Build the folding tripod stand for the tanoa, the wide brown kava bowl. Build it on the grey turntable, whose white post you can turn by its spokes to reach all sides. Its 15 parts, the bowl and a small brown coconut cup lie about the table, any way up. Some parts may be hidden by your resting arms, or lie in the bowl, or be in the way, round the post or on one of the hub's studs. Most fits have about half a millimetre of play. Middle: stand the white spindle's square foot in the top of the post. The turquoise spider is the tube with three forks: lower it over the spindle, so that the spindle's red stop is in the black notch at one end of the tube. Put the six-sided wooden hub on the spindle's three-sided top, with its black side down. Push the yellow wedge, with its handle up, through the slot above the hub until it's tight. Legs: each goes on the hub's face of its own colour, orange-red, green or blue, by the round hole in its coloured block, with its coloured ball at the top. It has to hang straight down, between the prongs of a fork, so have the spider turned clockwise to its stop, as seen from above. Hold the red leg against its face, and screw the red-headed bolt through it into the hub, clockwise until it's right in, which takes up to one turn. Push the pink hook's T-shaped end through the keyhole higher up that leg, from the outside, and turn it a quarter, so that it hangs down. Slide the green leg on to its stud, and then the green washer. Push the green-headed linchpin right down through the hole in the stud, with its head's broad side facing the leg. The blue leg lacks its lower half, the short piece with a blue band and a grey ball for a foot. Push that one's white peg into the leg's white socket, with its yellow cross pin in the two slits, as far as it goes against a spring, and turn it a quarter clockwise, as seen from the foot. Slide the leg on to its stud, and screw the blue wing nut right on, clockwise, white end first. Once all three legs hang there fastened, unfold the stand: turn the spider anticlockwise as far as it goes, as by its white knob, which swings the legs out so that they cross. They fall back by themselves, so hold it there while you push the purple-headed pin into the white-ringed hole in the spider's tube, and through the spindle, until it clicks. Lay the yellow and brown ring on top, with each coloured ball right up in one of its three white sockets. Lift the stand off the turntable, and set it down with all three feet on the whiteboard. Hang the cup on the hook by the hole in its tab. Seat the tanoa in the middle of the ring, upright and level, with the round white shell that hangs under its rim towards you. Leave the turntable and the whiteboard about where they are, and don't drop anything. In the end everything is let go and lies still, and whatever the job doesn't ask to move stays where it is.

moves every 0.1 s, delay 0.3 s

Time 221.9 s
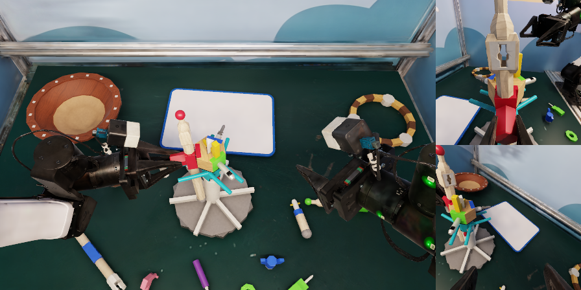C557 R540606316448538576574475563069 L485625323599495515515496401021

L500500500519499503500
L500500500510499502500
L500500500505500501500
hold
